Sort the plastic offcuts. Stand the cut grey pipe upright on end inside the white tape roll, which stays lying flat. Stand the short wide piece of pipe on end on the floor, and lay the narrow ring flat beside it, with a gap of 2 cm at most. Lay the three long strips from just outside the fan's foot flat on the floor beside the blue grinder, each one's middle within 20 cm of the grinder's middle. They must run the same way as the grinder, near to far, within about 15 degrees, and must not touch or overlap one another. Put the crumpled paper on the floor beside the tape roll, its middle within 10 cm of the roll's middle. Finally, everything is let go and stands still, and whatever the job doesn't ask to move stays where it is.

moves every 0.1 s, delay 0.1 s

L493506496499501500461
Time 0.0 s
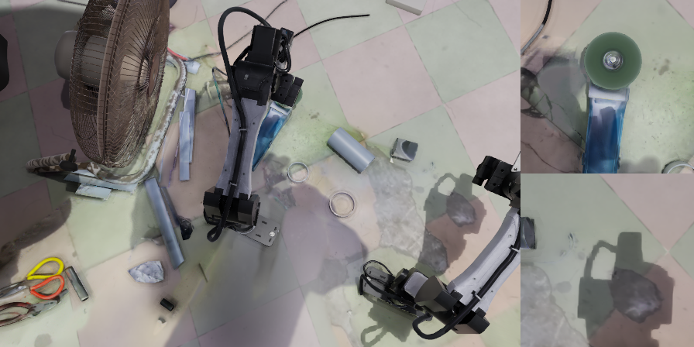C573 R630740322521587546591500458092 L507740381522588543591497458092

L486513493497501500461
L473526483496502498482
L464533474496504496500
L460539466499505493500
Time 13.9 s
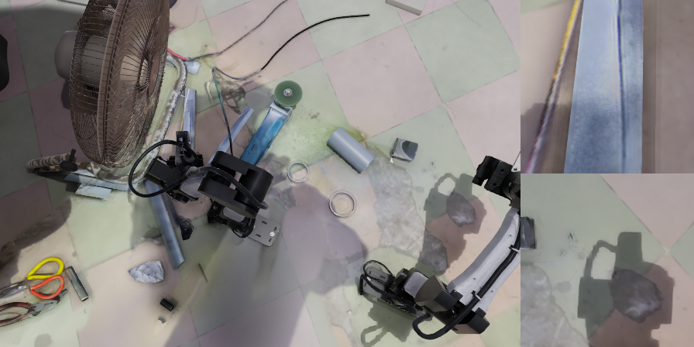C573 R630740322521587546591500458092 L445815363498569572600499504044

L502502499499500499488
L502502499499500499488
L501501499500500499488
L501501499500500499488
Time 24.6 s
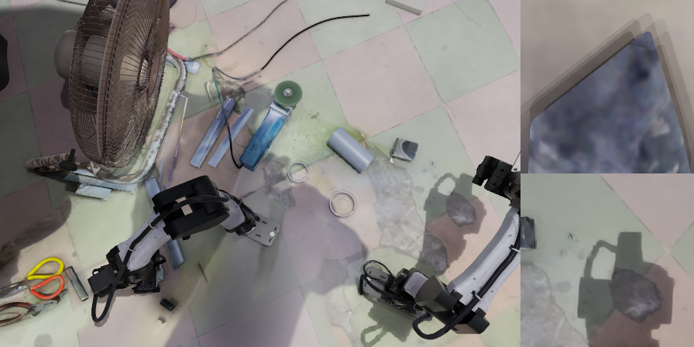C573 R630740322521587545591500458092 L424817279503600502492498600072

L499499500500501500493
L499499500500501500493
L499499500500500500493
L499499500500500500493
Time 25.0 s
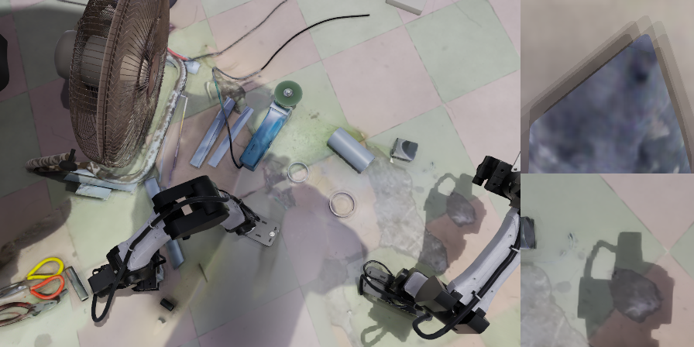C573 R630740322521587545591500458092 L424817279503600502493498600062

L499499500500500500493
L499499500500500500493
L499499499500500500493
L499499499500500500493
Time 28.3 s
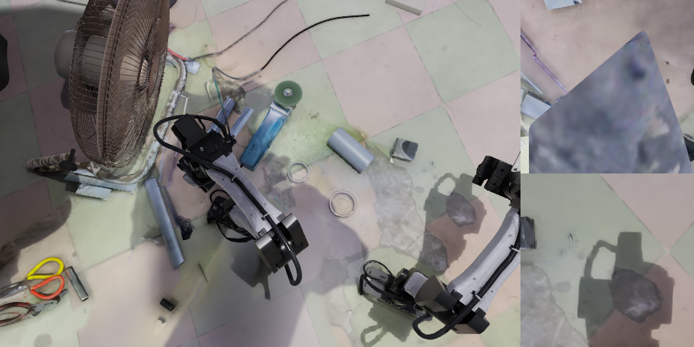C573 R630740322521587545591500458092 L458783337474597503568520429054

L557497534502543486500
L562499525500542486500
L565500518498542485500
L567502507496542486500
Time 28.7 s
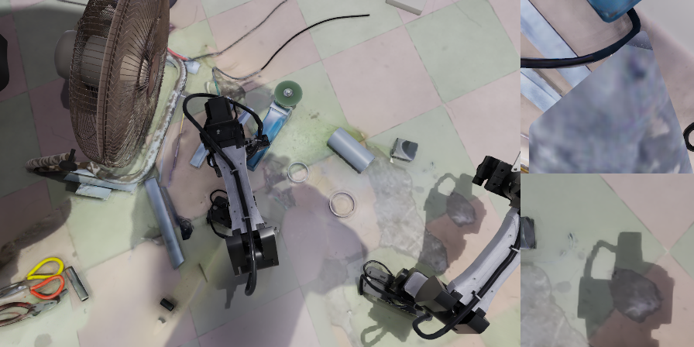C573 R630740322521587545591500458092 L475783347489599510527513404054

L568502500495541486500
L567505490493541487500
L566507483491541488500
L563513475491541491500
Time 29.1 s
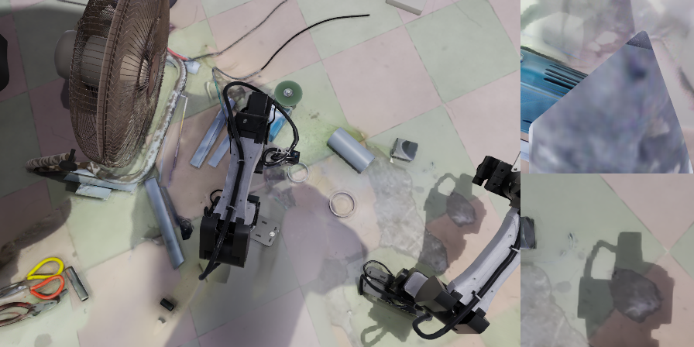C573 R630740322521587545591500458092 L496785347503600504478504403054

L560518469490541494500
L556530464492540498500
L551540460494539501500
L543549460499533504500
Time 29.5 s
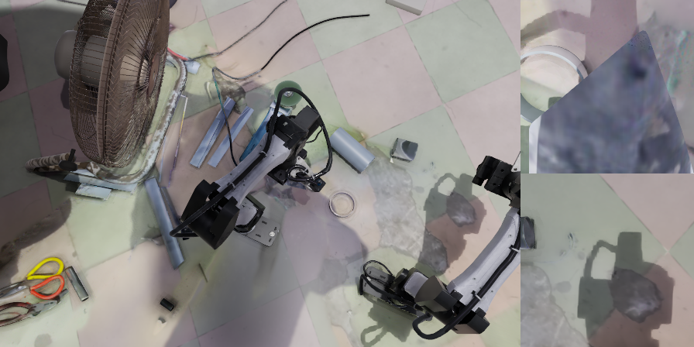C573 R630740322521587545591500458092 L517792339504600494432499427054

L536554463503528505500
L521551472505517505500
L508546481505509505500
L498532490504502504500
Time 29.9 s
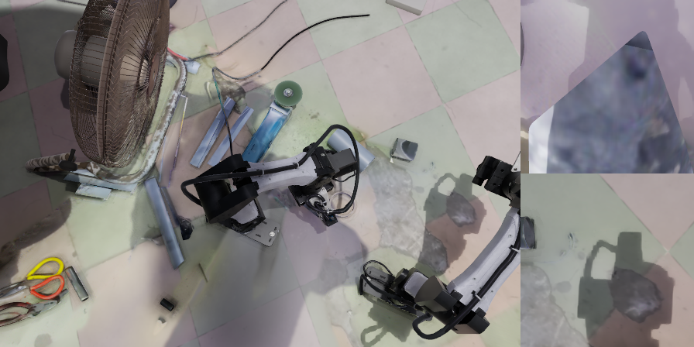C573 R630740322521587545591500458092 L531808328502600497410500456054

L493522495502498504500
L492512498500497503500
L493508498500497502500
L494506497
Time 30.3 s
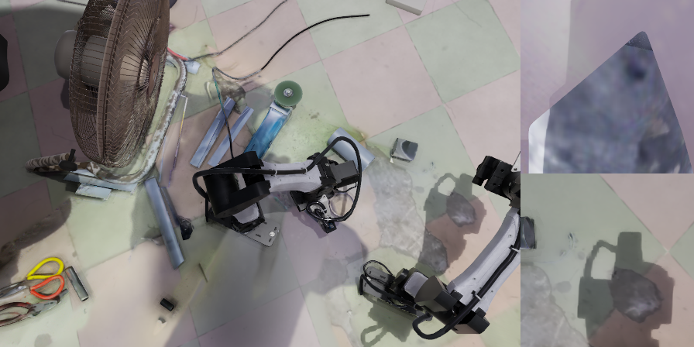C573 R630740322521587545591500458092 L531814327499600500409499458054

L494505497
L495505497
L495505497
L496504498
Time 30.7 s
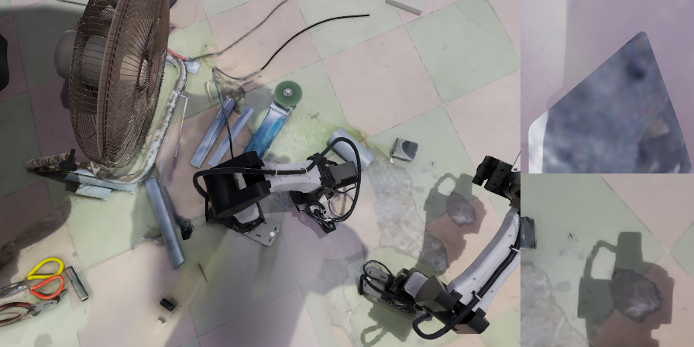C573 R630740322521587545591500458092 L531814327499600500410499457054

L498502499
hold
hold
hold
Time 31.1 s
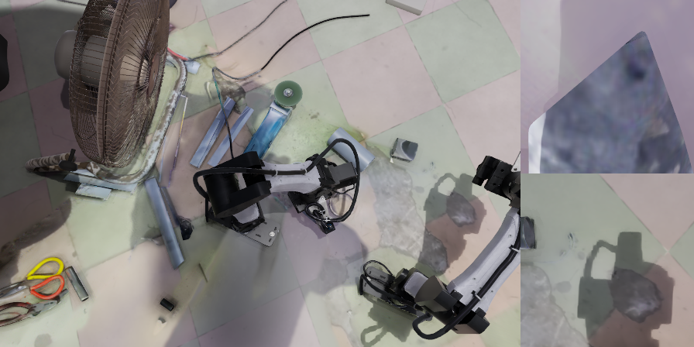C573 R630740322521587545591500458092 L530815327498600500410498455054

R500504505500503504500 L500501499
R499508511500507508500 L500502499
R498519524499516518500 L500503500
R496528536499523526500 L499504500
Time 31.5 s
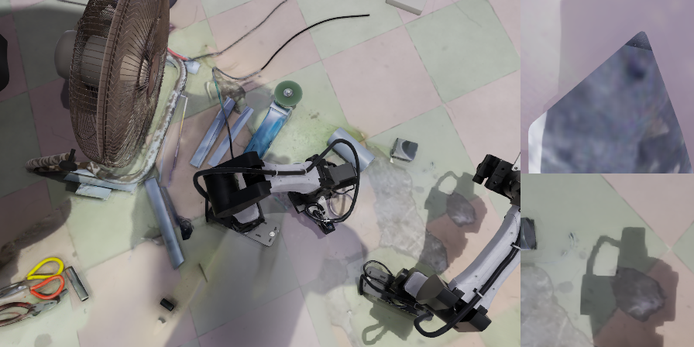C573 R630742323519588544589503455092 L530816326498600500410499456054

R492533544499530531500 L499503500499500500514
R488533546499535533500 L499502500499500501512
R483533545497538533500 L500501500499500500507
R482534545494540532500
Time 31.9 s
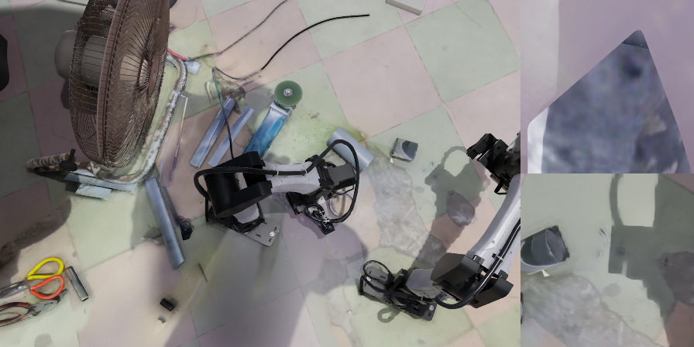C573 R629755335503594534569523432092 L530816326498600500410498456066

R479536543491541531500 L500497500
R478538542489542530500 L500493499
R475540538486543528500 L501482499
R473541537484543526500 L503472500
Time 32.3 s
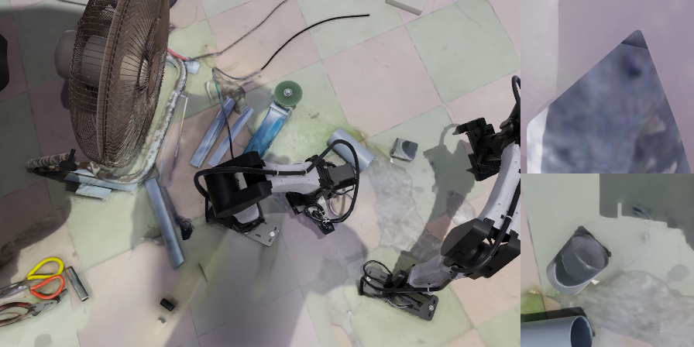C573 R624768346487596525535528411092 L530816326498600500410498456066

R471540532482542523500 L502465509500496496500
R471540530481541521500 L498463516501491494500
R476530523484534516500 L478467525500481495500
R482521518487527512500 L465471531499473496500
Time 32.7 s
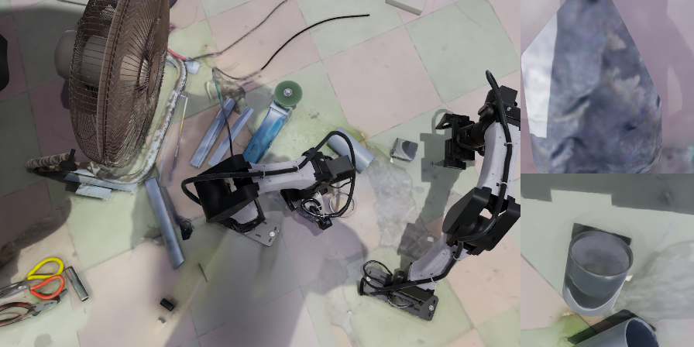C573 R614786356471595512488509401092 L524808328494600498415493448066

R489508513493517508500 L456473532499467496495
R494501510498510504500 L453474529500465496495
R496498508500505503500 L454474526501465496494
R496498507501503502500 L456473525503465496500
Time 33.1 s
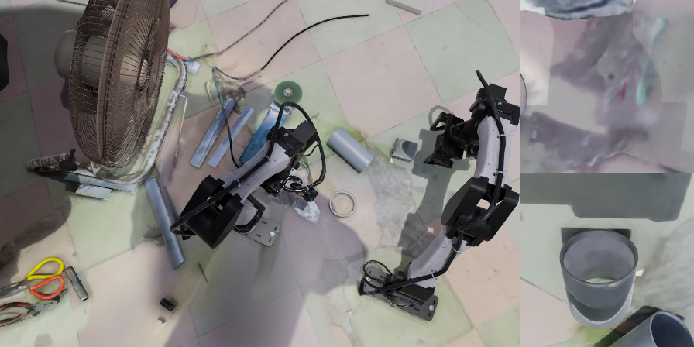C573 R612790358466594509471499404092 L506801337494600493445491417061

R497498507 L457475522504465497500
R497499506 L456476519505465498500
R497499506 L456480514506465499500
R498500504 L456483510507465500500
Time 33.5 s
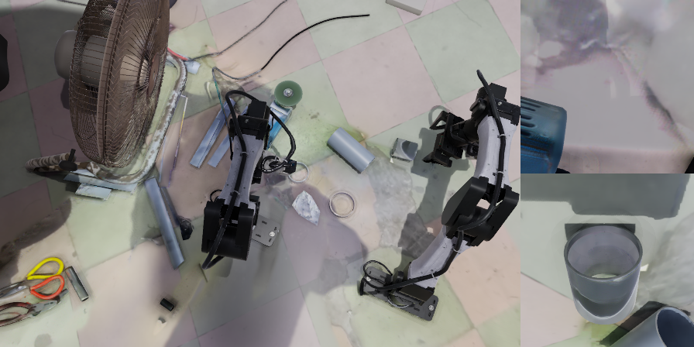C573 R611790359465593510469499405092 L492796342498600492484491402058

R499501502 L456487502507465501500
L455490498507464501500
L456495492508463502500
L457499489508462503500
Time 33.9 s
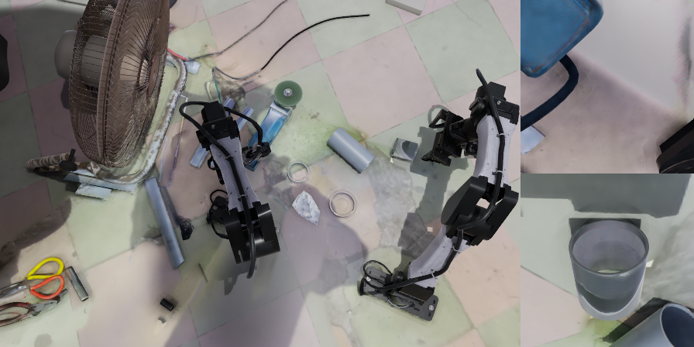C573 R611789360465593511469500405092 L476794343501600496530495405058

L461505484507462502500
L466511478506461501500
L469513476506460500500
L471514476507459500500
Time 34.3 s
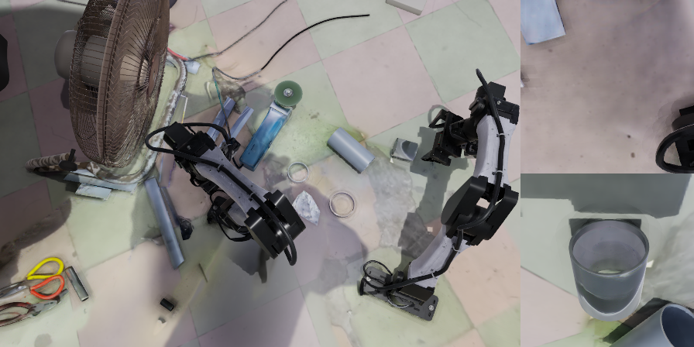C573 R611789360465593511469499405092 L460796337497600503574504433058

L470514477508458498500
L470515477508457497500
L466515477508457496500
L464517477509457494500
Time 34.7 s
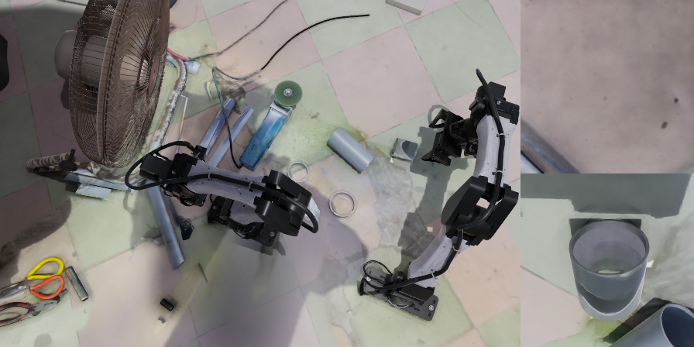C573 R611789360465593511469500405092 L447801328492599508597510477058

L461517477509459493500
L457516477510461494500
L459508483508469497500
L466503489507477500500
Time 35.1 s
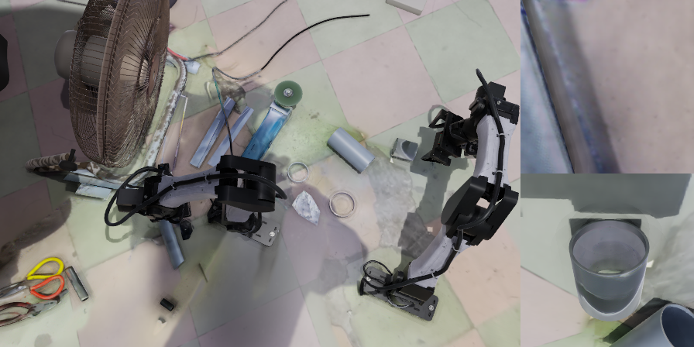C573 R611789360465593511469500405092 L436810319498599511598499521058

L478497496505487501500
L485494499504493502500
L487492501503496503500
L489492501503497503500
